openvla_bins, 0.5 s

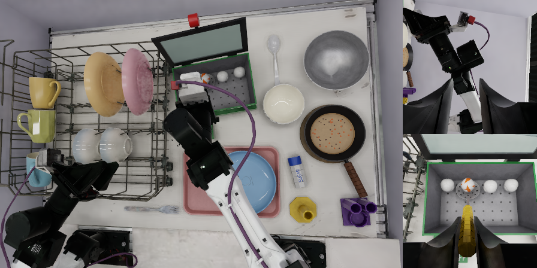R -2 -95 711, -3 -80 60, 97 -16 -17, 16. L -210 68 584, 58 -81 -7, -31 -15 -94, 33. Camera 876, -19 -8 -98

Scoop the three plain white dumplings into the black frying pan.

139 157 146 154 131 122 0 128 128 128 128 128 128 94
